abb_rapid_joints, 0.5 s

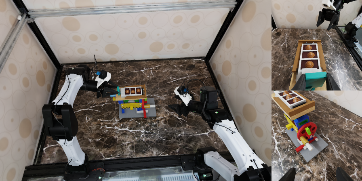R joints 6 55 41 -25 -36 -26, 272 -178 200, 56 65 -51, 75 -66 0, 61. L joints -5 109 94 -79 75 92, 337 116 248, -9 -96 -26, -100 8 5, 33. Camera -113 46 927, 54 -4 -84, -7 -100 0
T_ROB_R: MoveAbsJ [5.9,55.0,40.7,-25.4,-35.7,-26.3], vmax, fine, tool0;
T_ROB_R: g_MoveTo 61.4;
T_ROB_L: MoveAbsJ [-4.6,109.3,94.1,-79.2,75.3,91.7], vmax, fine, tool0;
T_ROB_L: g_MoveTo 32.6;

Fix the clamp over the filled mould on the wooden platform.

T_ROB_R: g_MoveTo 62.1;
T_ROB_L: MoveAbsJ [-4.9,108.5,93.5,-78.0,74.9,90.4], vmax, fine, tool0;
T_ROB_L: g_MoveTo 0.0;
